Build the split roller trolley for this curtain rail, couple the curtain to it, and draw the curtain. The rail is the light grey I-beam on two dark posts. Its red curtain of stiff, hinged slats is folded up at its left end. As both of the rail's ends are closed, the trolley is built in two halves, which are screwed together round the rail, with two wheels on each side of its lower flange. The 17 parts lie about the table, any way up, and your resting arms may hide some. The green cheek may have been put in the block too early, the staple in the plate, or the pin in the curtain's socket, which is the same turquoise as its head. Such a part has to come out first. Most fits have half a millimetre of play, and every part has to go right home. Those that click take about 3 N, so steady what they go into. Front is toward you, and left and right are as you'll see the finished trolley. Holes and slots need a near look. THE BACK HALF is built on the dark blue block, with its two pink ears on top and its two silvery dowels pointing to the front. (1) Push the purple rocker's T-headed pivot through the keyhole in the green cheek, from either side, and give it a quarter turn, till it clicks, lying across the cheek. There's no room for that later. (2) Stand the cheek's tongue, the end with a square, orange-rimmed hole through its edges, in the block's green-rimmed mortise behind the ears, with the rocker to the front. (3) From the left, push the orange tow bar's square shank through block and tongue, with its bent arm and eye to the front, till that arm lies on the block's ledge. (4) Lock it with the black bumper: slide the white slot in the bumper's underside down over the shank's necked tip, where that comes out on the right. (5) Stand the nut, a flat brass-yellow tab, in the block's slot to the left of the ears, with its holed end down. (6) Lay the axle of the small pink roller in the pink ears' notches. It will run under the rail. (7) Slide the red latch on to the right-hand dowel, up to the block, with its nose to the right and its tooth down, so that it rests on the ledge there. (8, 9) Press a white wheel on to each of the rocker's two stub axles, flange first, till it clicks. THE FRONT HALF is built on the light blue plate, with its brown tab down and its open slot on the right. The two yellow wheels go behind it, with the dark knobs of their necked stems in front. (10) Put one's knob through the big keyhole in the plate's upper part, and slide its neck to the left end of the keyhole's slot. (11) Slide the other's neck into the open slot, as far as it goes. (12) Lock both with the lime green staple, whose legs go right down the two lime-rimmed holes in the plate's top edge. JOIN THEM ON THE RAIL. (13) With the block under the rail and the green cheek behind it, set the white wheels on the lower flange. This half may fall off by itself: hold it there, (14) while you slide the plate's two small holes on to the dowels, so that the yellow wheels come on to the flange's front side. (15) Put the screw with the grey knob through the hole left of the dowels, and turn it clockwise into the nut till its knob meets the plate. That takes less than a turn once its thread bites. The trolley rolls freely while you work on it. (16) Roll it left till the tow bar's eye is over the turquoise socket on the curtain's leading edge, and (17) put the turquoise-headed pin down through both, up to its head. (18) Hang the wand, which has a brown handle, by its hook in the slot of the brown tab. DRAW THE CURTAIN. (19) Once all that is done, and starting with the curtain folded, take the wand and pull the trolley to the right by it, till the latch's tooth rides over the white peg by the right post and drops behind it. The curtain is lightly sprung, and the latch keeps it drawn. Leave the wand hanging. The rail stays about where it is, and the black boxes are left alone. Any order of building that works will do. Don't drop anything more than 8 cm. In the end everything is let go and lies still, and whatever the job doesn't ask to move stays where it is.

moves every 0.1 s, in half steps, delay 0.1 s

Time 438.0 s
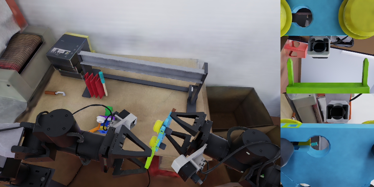C554 R519608301413500550508402516080 L505599273597506476510402516079

R498496500
hold
hold
hold
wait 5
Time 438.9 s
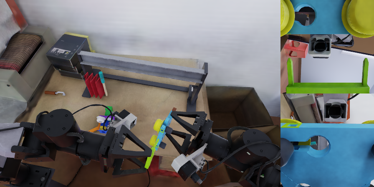C554 R519608301413500550509402515080 L505599273597506476510402516079

hold
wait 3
L505502507
L508504515
L512506520
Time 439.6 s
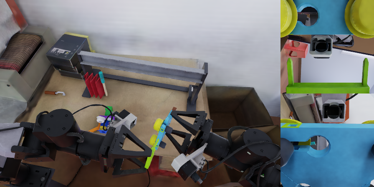C554 R519607301413500550509402515080 L505599274597506477510402516079

L513508522
L515510512
L515514506500504500490
L514512500
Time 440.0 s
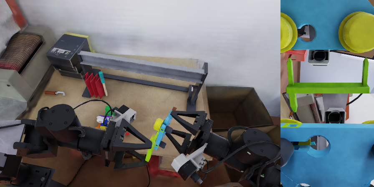C554 R519607301413500550509402515080 L505599277597506479510402517079

L512508499
L510504497
L510506497
L510506497
L510506497
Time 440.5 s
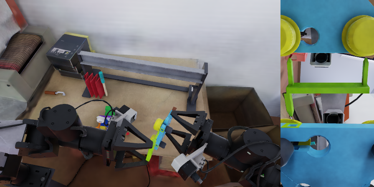C554 R519607301413500550509402515080 L506600277597506478510402517079

L508506497
L504500499
L502496498
L502496500
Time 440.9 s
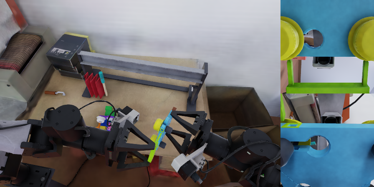C554 R519608301413500550509402515080 L507600277597505477509402516079

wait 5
L501500508500494500490
L504498515500490498490
L504500519500488500490
L504500521500486500490
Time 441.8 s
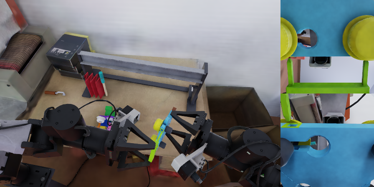C554 R519608301413500550509402515080 L507600277597505477509402516079

L504502519500488500490
L504502517500490500490
L502502512500492500490
L501500510500494500490
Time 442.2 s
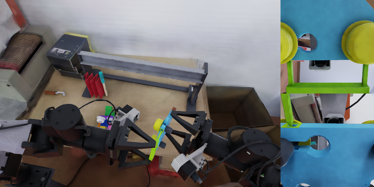C554 R519608301413500550509402515080 L507600278598505478509402516079

L501500510500494500490
L501500510500494500490
L501500508500494500490
L501500508500494500490
L501500508500494500490
L501500506
hold
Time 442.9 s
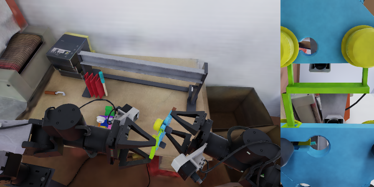C554 R519608301413500550509402515080 L507600279598505480508402516079

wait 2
L501500504500502500490
L505500507498508498490
L508500513498510498490
L510502517498512498490
R500496498 L512500518498510498490
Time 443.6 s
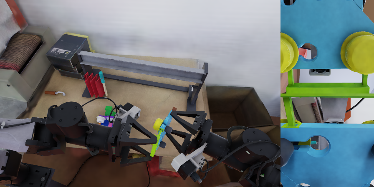C554 R519608302414501551508402516080 L509601282598505479509402517079

R498494498 L510500517498510498490
R498494498 L513510542498498502490
R498494498 L516520568499488506490
R498494498 L517530587499480508490
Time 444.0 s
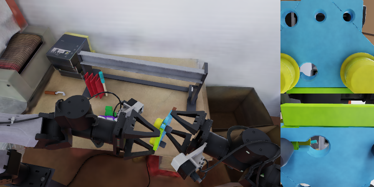C554 R520609303415502553508402516080 L511602286597505477509402517079

R495494491 L521540605499472510490
R490492485502492502490 L516538597499470510490
R485490476504486502490 L512536586499468510490
R480488469503482504490 L509532578499468510490
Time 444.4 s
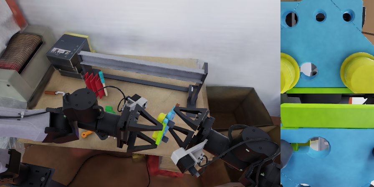C554 R522609306419503558508402516080 L512603289597505475509402517079

R478486467503480504490 L507532577499468510490
R478486467503480504490 L507532575499468510490
R478486467503480504490 L507532575499468510490
R478486467503480504490 L507532575499468510490
R478486467503480504490 L507532575499468510490
R488494482502490502490 L503516539499484506490
R500500500500500500490 L500502500500500500490
L500502502500500500514
L501502504500498500515
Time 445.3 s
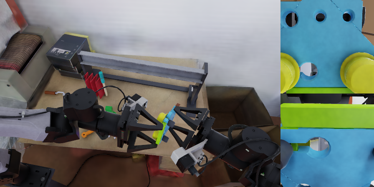C554 R522609306419503558508402516080 L512603289597505476509402517086

L501502504500498500512
hold
L498504498
L498504498
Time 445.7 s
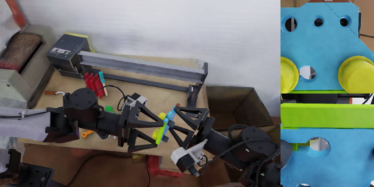C554 R522609306419503558508402516080 L512603290597504478508402517091

L490504499
L480506498500506502500
L465520506499504508500
L452534512500500514500
L441528521515488526500
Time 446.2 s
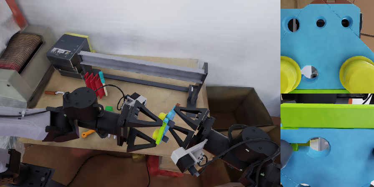C554 R522609306419503558508402516080 L509605293598507479511402516091

L439514521530480534500
L431512520544474548500
L430518526553468561500
R502490502495500495490 L424540529556466571500
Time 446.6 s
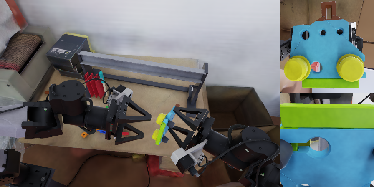C554 R522609305418503558508402516080 L503601297598521494521402501091

R504480502491502491490 L414566528555466579500
R504454502493502493490 L403588536552464583460
R508436499 L398590544554462581460
R508438499500504500490 L397582550555460575476
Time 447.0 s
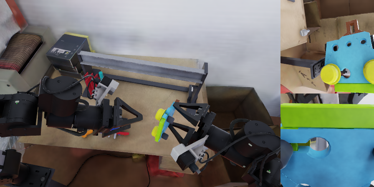C554 R521601306418504557507402516080 L494607301585550518552416483053

R508450499500504500490 L397570554558460570500
R508480499 L400564560559458564500
R508498499 L403562565561458564500
R508506499 L407568565561458564500
